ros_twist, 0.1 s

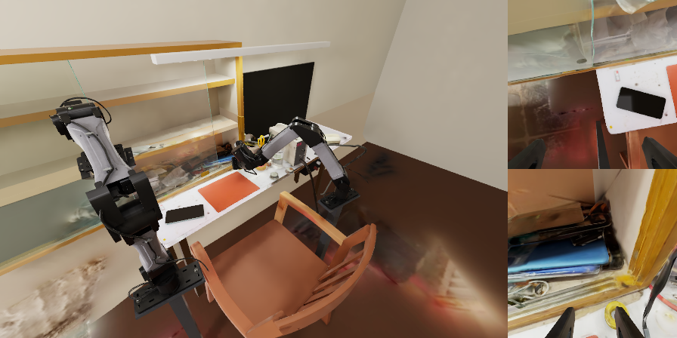R 455 -73 69, 90 -6 -43, -11 -99 -8, 39. L 273 444 307, 48 0 -88, 0 -100 0, 90. Camera -402 326 689, 70 -42 -58, -51 -86 0

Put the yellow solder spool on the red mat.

right_twist: {linear: {x: -0.004, y: 0.002, z: 0.001}, angular: {x: 0.00, y: 0.00, z: 0.00}}
right_gripper: {position: 0.038}
left_twist: {linear: {x: 0.000, y: 0.000, z: 0.000}, angular: {x: 0.00, y: 0.00, z: 0.00}}
left_gripper: {position: 0.090}
